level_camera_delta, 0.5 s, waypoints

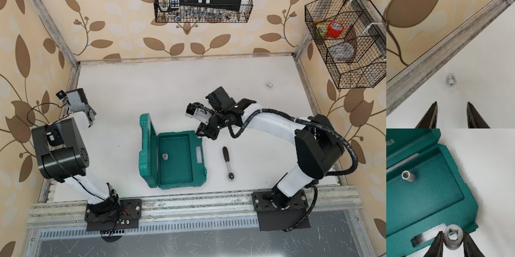R 28 808 436, -56 82 10, 34 12 93, 23. L -481 841 530, -55 69 47, 65 0 76, 35. Camera 917, 0 87 49, 100 0 0

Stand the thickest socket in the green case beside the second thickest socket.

R396520479518473537495 L500500500500500500501
